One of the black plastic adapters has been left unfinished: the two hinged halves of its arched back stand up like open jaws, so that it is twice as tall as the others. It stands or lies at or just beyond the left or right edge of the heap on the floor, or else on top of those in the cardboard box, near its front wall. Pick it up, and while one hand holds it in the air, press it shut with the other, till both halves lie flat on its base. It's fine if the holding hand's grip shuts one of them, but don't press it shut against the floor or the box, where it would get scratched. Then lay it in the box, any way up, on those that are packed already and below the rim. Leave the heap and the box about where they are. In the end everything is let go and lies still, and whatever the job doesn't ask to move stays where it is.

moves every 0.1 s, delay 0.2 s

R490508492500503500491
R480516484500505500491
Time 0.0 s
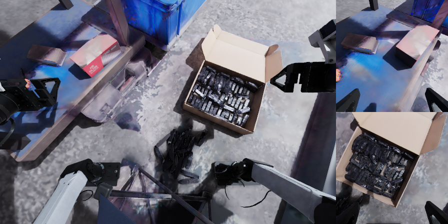C573 R594581302496589545600505499095 L413579298502557582600498499095

R475519478500507500494
R475515476502510500490
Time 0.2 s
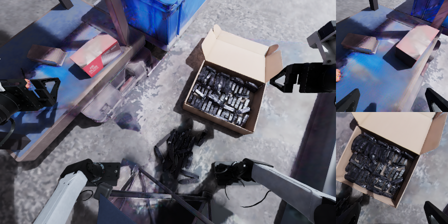C573 R592583301496590543600505498089 L413579298502557582600498499095

R478514478503513499490
R479517480502514499495
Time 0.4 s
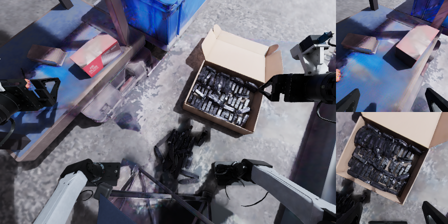C573 R587587297495591542600506499087 L413579298502557582600498499095

R480518480501515499491
R481518481502516499491
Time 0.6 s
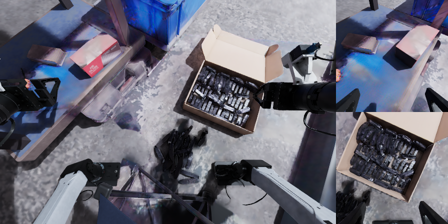C573 R581590292496591542600506496077 L413579298502557582600498499095

R482518481502516499495
R482518480502517500490
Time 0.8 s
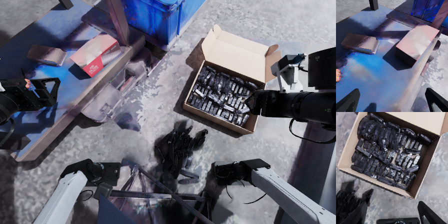C573 R576594289498591541600506492072 L413579298502557582600498499095

R482518480503518500490
R483517481503518499494
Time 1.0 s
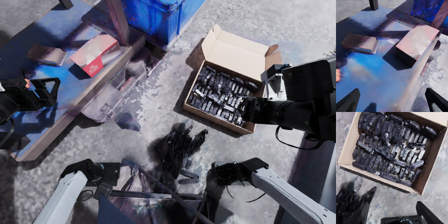C573 R571598285500591540599505489067 L413579298502557582600498499095

R484518480503518499489
R485518480503519499490
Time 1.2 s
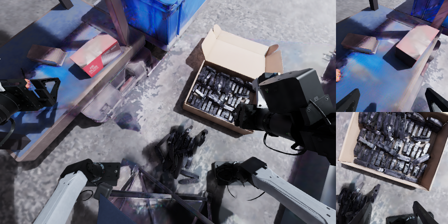C573 R566601281501592540599505486060 L413579298502557582600498499095

R486519479502519498494
R486521480502519498488
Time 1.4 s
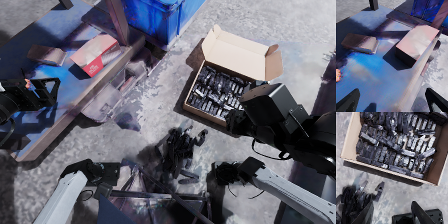C573 R562604278502591540598506481053 L413579298502557582600498499095

R487523480502519497489
R489522481502518497494
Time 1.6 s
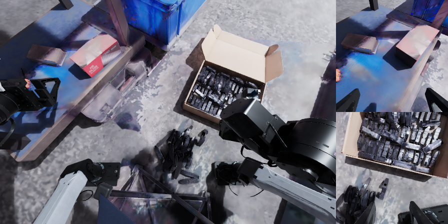C573 R557608274503592540597507477048 L413579298502557582600498499095

R489524482502517497500
R489525484503516498500
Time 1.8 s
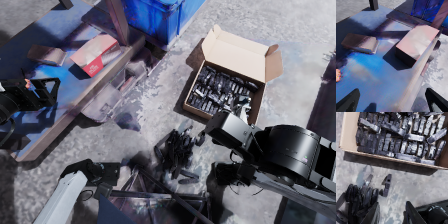C573 R553612270506592538596506471040 L413579298502557582600498499095

R490525486503514498500
R494517492504511499500
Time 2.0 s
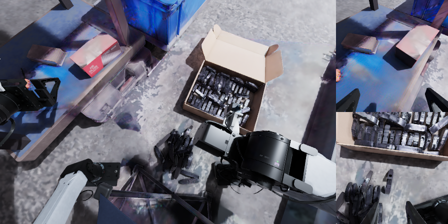C573 R549617267509593537594504466040 L413579298502557582600498499095

R497514497504510499500
R500514498504508499500
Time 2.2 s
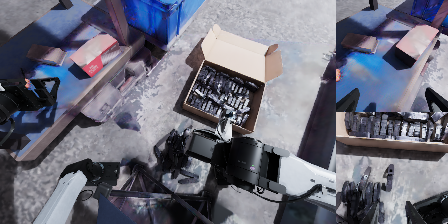C573 R547621264512593536592503461040 L413579298502557582600498499095

R501515498503506498500
R502514498503504497500
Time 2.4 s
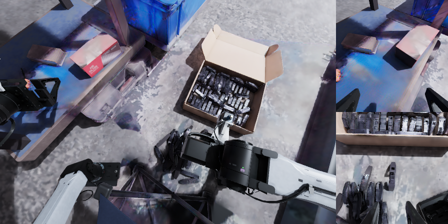C573 R545623263512593536590505457040 L413579298502557582600498499095

R502511500503503497500
R502509500503502497500
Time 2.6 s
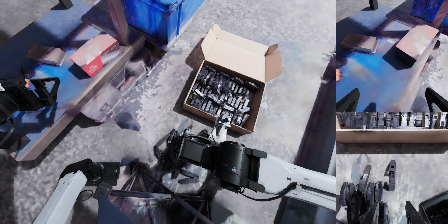C573 R545626262513592536589505455040 L413579298502557582600498499095

R503508500503502497500
R504507499502502496500
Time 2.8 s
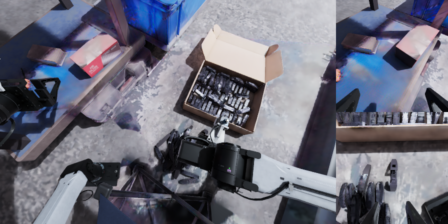C573 R544628262513592536589506454040 L413579298502557582600498499095

R504507499502502496500
R505506500502502496500
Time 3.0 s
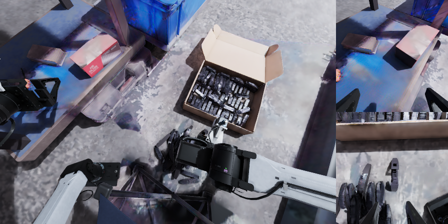C573 R543630261512592536588506453040 L413579298502557582600498499095

R507504500502501496500
R508501500502501496500
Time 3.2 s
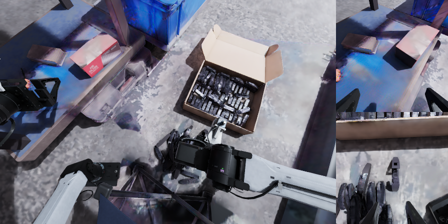C573 R543631261513592536588506452040 L413579298502557582600498499095

R508500500502500495500
R508499500502500495500
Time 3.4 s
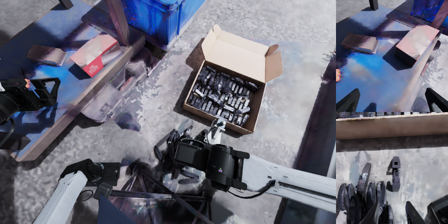C573 R542632261513592536587507452040 L413579298502557582600498499095

R509499501502500495500
R509498501502500495500
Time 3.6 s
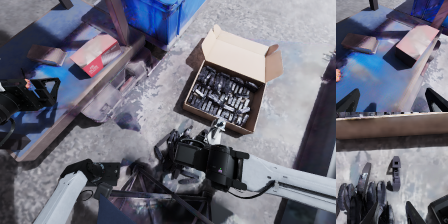C573 R542632261512592536587507452040 L413579298502557582600498499095

R509498501501500495500
R508499501501500496500
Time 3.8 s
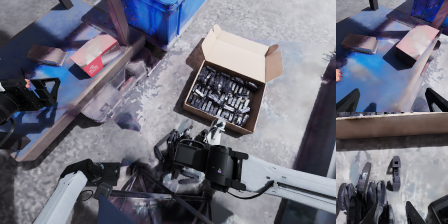C573 R542632261513592537587507452040 L413579298502557582600498499095

R505499501
R503499501
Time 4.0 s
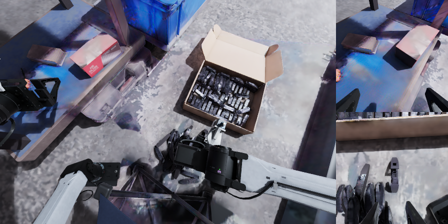C573 R543632261514592537587506452040 L413579298502557582600498499095

hold
hold
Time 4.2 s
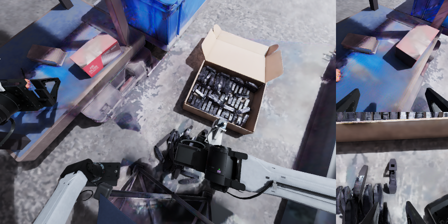C573 R544632261516591538587504452040 L413579298502557582600498499095

hold
hold
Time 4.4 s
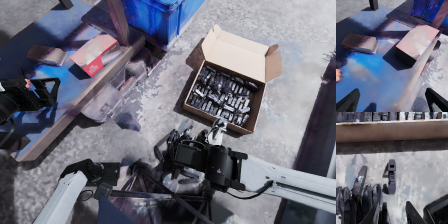C573 R545632261517591538588504452040 L413579298502557582600498499095

R496510501500501502489
R493517502500501503489
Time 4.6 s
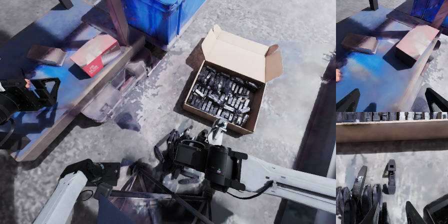C573 R545632261517591538588504452040 L413579298502557582600498499095

R491519502501501504494
R489518503501501505500
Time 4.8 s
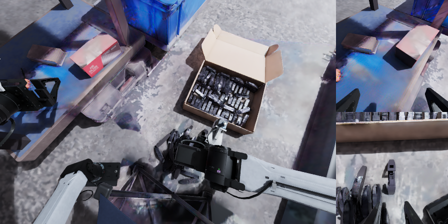C573 R545632261517591538588504452035 L413579298502557582600498499095

R489515503501501506500
R491515502501501505500
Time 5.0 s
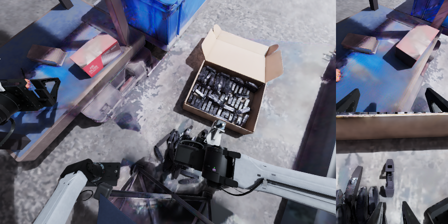C573 R545636261518591537588502452029 L413579298502557582600498499095

R492512502501500504500
R492511502500500504500
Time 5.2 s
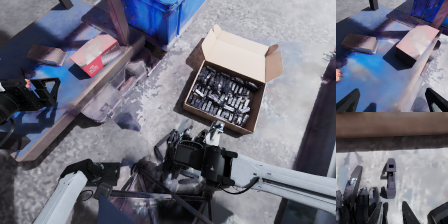C573 R545638261518591538587503452029 L413579298502557582600498499095

R493510502500501503500
R494510501
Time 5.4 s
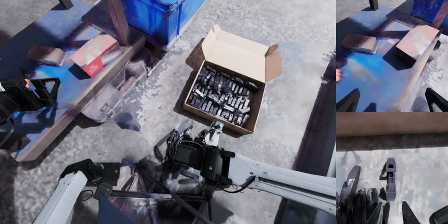C573 R545640261518591538587503451029 L413579298502557582600498499095

R496510501
R495508501
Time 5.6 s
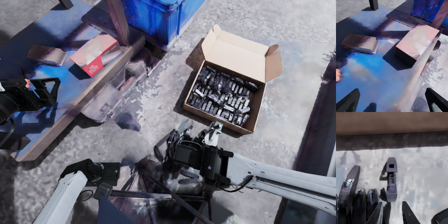C573 R545641261518591538587503451029 L413579298502557582600498499095

R495505501500500503500
R493503501500500503500
